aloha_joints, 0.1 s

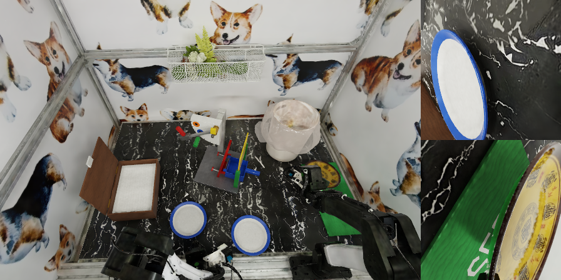R joints 4 73 26 -4 34 -56, 290 -377 70, 55 -52 -66, 51 -42 75, 4. L joints -106 99 41 -60 -46 -41, 72 123 48, 78 10 -61, -59 -18 -78, 27. Camera -128 69 894, 63 -1 -77, -3 -100 -1
[-1.857, 1.719, 0.715, -1.043, -0.806, -0.722, 0.30, 0.070, 1.267, 0.447, -0.073, 0.594, -0.981, 0.04]

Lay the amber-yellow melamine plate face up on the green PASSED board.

[-1.855, 1.734, 0.704, -1.126, -0.826, -0.734, 0.29, 0.040, 1.325, 0.442, 0.026, 0.655, -0.965, 0.00]
